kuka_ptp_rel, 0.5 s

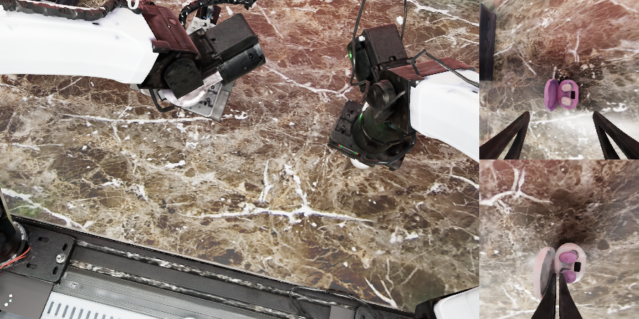R joints 27 89 50 -40 0 40, 258 -169 34, 17 8 -98, -20 -97 -11, 3. L joints -47 100 64 -43 -33 -41, 291 113 69, 49 25 -84, -1 -96 -29, 91. Camera -94 -70 700, 40 10 -91, 23 -97 0

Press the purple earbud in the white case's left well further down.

R: GRIP(1.9)
L: GRIP(92.0)
